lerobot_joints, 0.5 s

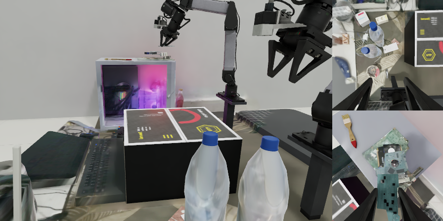R joints -27 92 103 -69 10 11, 335 -506 502, 40 -37 -84, -65 -76 2, 44. L joints 20 61 70 -76 9 18, 213 363 447, 41 -1 -91, -1 -100 1, 69. Camera 543 806 507, -16 -94 -29, -99 16 1
{"right_j1.pos": -26.5, "right_j2.pos": 91.6, "right_j3.pos": 102.6, "right_j4.pos": -68.5, "right_j5.pos": 9.6, "right_j6.pos": 11.0, "right_grip.pos": 48, "left_j1.pos": 19.5, "left_j2.pos": 60.6, "left_j3.pos": 70.3, "left_j4.pos": -76.3, "left_j5.pos": 9.1, "left_j6.pos": 18.3, "left_grip.pos": 75}

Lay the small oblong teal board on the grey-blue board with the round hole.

{"right_j1.pos": -31.9, "right_j2.pos": 101.2, "right_j3.pos": 113.5, "right_j4.pos": -64.4, "right_j5.pos": 5.3, "right_j6.pos": 6.7, "right_grip.pos": 0, "left_j1.pos": 19.5, "left_j2.pos": 60.6, "left_j3.pos": 70.3, "left_j4.pos": -76.3, "left_j5.pos": 9.1, "left_j6.pos": 18.3, "left_grip.pos": 75}
